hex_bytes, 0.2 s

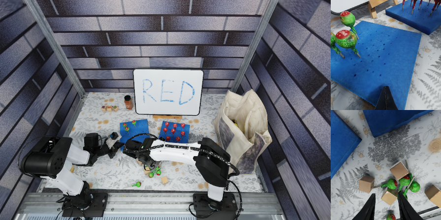R -74 780 318, 1 95 32, 83 17 -54, 35. L -256 843 435, 68 50 54, 60 5 -80, 0. Camera 873, 0 77 64, 100 0 0

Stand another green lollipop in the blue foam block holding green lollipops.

7E983E7F07AB7C7863A15803804805800800800FFF
